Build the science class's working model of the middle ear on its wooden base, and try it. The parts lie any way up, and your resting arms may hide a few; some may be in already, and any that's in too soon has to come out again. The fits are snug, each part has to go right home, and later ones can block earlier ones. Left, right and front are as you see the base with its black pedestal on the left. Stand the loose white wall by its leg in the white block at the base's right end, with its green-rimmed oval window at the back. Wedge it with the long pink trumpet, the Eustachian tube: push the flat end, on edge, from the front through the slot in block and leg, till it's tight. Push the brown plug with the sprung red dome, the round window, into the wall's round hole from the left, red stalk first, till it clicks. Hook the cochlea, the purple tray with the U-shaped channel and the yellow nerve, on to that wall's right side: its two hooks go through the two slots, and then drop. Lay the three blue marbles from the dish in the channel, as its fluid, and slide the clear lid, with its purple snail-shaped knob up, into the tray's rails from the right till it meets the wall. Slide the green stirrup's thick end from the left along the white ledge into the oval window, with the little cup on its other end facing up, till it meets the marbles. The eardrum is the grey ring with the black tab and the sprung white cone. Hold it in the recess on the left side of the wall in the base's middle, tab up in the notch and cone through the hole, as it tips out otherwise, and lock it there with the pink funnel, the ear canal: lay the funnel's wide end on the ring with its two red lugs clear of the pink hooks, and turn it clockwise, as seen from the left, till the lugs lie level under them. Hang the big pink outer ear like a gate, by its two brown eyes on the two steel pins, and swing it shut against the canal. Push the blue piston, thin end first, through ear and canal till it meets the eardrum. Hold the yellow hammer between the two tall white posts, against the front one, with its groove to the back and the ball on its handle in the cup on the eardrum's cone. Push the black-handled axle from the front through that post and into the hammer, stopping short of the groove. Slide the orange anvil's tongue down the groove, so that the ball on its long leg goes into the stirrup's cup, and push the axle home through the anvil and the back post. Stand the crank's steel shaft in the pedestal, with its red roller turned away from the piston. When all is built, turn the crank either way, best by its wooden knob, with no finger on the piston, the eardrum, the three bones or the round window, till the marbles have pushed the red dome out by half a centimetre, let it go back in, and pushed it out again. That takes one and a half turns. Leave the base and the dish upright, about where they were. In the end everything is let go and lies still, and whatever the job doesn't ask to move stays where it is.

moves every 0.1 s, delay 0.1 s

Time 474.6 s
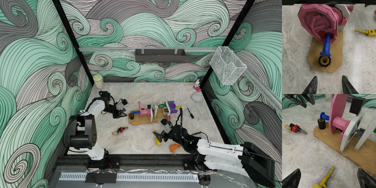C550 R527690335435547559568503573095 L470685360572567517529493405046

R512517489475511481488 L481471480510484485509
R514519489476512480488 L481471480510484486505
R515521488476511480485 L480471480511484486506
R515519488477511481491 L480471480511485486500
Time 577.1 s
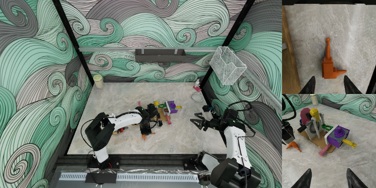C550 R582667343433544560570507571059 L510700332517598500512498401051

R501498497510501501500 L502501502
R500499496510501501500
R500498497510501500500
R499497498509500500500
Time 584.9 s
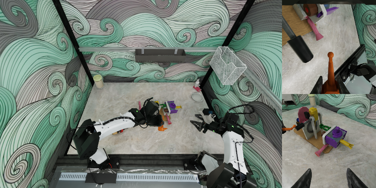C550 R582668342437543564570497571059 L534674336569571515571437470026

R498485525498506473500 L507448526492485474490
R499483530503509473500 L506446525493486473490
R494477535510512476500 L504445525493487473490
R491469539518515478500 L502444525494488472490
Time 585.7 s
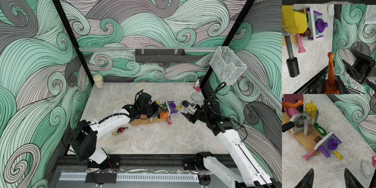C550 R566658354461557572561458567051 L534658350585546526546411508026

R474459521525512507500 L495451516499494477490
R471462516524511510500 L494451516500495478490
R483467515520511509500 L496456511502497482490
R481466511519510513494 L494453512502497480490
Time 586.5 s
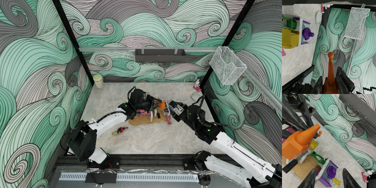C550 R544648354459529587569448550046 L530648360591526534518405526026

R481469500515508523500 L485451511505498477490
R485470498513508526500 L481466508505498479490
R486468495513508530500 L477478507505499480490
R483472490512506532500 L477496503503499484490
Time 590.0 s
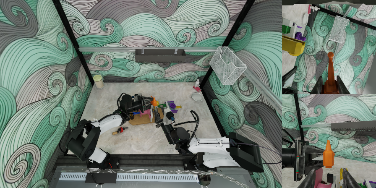C550 R524645348464480591593503537046 L520649364592503539491405530026

R490491515
R490492517
R491493512
R492494510
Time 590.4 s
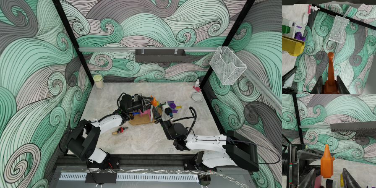C550 R522644351464480591593503538046 L520649364592504539491405530026

R492494509
R492493511
R492493511
R492493511
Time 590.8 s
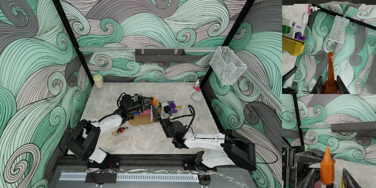C550 R521643354463480591592503538046 L520649364592504539491405530026

R493494510
R494495507
R495495505
R496495504
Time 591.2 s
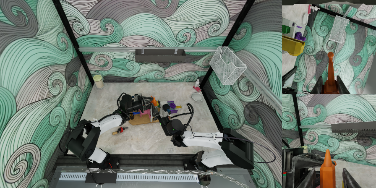C550 R520643356463480591592503539046 L520649364592504539491405530026

R496494504
R497495504
R497495504
R497496503
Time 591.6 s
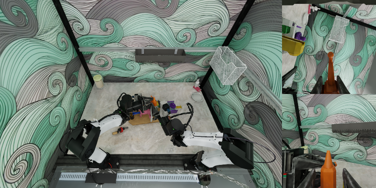C550 R520642356462480590592503539046 L520649364592504539491405530026

R498498501
hold
hold
hold
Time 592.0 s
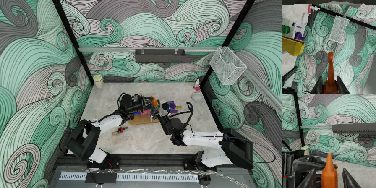C550 R519642357462480590592503540046 L520649364592504539491405530026

hold
R501499500500500501460
R501500500500500501460
R500499500500500501476
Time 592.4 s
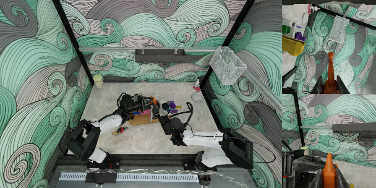C550 R519642357462480590592503540023 L520649364592504539491405530026

R500499500500500501477
R500500500500500501477
R500499500500500501477
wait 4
L500500500500500500522
L500500500500500500522
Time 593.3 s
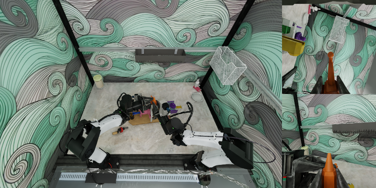C550 R519642357462480590592503540023 L520650364592504539491405530027

L500500500500500500520
hold
R501498499
R501498499
R501498499 L493500497
R501498499 L486500494
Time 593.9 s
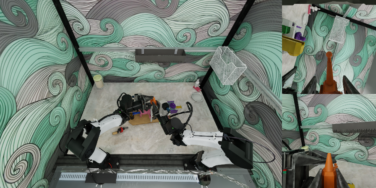C550 R519642357462481590592504540023 L520649364592503539491405530047

R501498499 L477501490
R501498500 L471509488
L470512487497501502500
R501502500 L472513487497502502500
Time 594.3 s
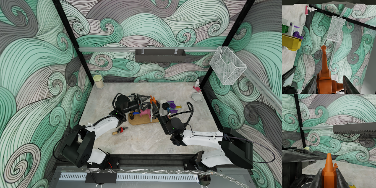C550 R519641357461479590591505541023 L512645361591500541489404526047

R495511507496501494490 L477519487502503507500
R490519513491500489490 L482528488506504513500
R484526519488500485490 L483533488510504518500
R481532522485499483490 L480535487512504521500
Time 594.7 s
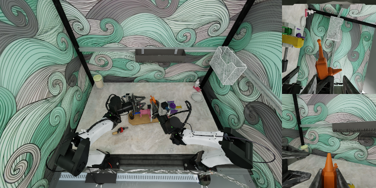C550 R517642359462485591592501538023 L505646359592503540495402517047

R479536528481498482490 L477535486513504521500
R478536534477498482490 L476534486514504521500
R484529527481498486490 L483533489508504517500
R488528527479499487490 L483533488508504517500
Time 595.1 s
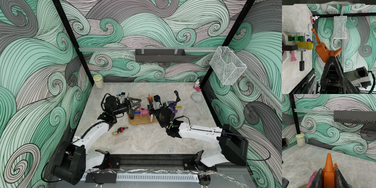C550 R512647368462503593592494538023 L498648357591510541510401501047

R491531528475499486490 L481532488509504517500
R496529532473501487490 L477530487513504518500
R502528530471502488490 L476529486514504519500
R510533522470503488490 L476530484514505519505
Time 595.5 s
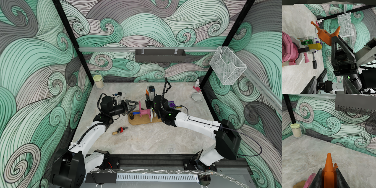C550 R510649379465524591592492538023 L492651355589517543525404485047

R514535517469504488490 L476530484514505519505
R520535511468505489490 L476530484514506519505
R524532507468506490490 L477529484514506519500
R529529501469507491490 L478528484514506519500
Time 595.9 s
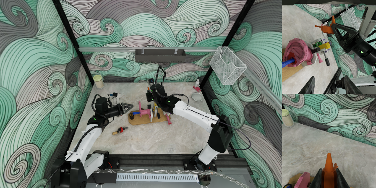C550 R514651388474550582594493534023 L482655353585525546544417465053

R531528496470507492490 L478525484515506518500
R534528489469508492490 L478523484516506518500
R535527485469509492490 L478522484516506518500
R538524481469510493490 L479522484516507518506
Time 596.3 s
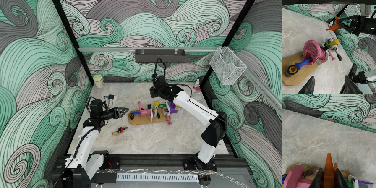C550 R523653390484569570596495527023 L473658350580531551557436449053

R540522477469511494490 L479521484515507517506
R535517479473511496490 L479521484515507517500
R528511483477510499490 L480519484516507516500
R503512486484506500490 L481518484516507516500
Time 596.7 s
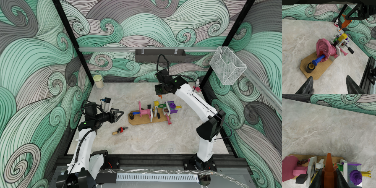C550 R533652388491582556598498518023 L465661348574535557567459438059

R485513488490503501490 L484517484515508515500
R482516491493502500490 L491516485510507510500
R479517490494501500490 L491516486509507509500
R482514492495502499490 L490515486509506508500
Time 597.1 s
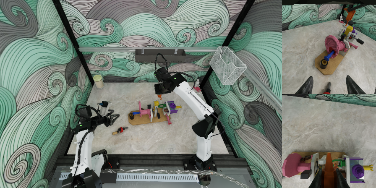C550 R529653386491585552599501516023 L458663347570537561570483430059

R487511494496502499490 L491515487506505505500
R493511495496502499490 L494514488504504503500
R499513496496503498490 L496513489503504501500
R501513497497503498490 L496513489502504500500
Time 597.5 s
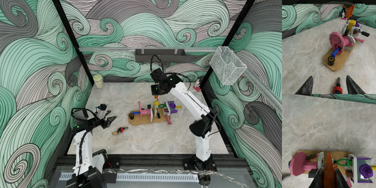C550 R525653385489585551599502516023 L453664346567537565570496429059

R501514497497502497490 L497513490501503499500
R501514497497502497490 L502512490498504497500
R501512498497502497490 L502512491497503495500
R501511498497502498490 L501512491496502494500
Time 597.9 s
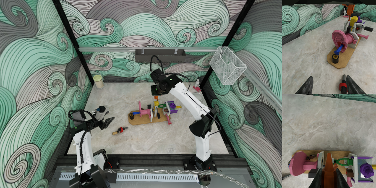C550 R525654384490586551599502516023 L451664345565537567570506429059

R501511499497502498490 L498511491496501494500
R502511499497502497490 L501510491496501493500
R501511499498501497490 L504509492495502492500
R501510498498501497490 L507507493495502492500
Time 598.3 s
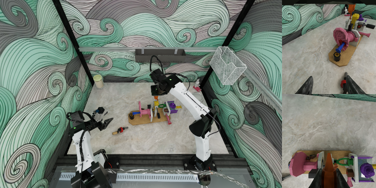C550 R525655385491586550599502514023 L448666344564537568571507430059

R501506498 L507508493495502492500
R501503499 L507507493495502492500
R502502500 L507507493495502492500
L506507494495501493500
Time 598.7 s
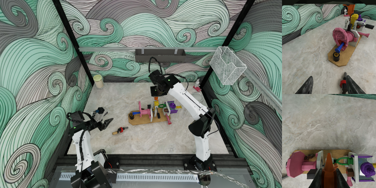C550 R525657384493587549599500514023 L449666344565537567570506429059

L504506496496501495500
L502503498498500497500
hold
hold
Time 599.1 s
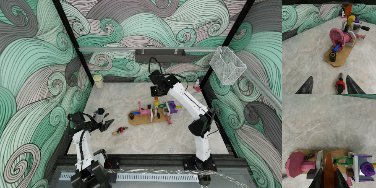C550 R525657384493587549599500514023 L450667342567536565569501428059

hold
hold
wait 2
R501500501
R501502501
